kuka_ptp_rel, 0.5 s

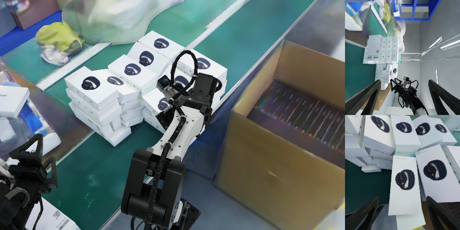R joints -71 69 50 -36 -34 -52, 189 -480 173, 69 -26 -67, -20 -97 17, 93. L joints -45 87 45 40 13 -90, 303 -127 262, 53 -85 -3, 2 -2 100, 94. Camera -203 -6 912, 40 -48 -78, -77 -63 -1

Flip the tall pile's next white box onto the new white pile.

R: PTP_REL {A1 -0.06, A2 2.42, A3 0.31, A4 -0.23, A5 -0.18, A6 -0.07}
R: GRIP(94.0)
L: GRIP(93.7)
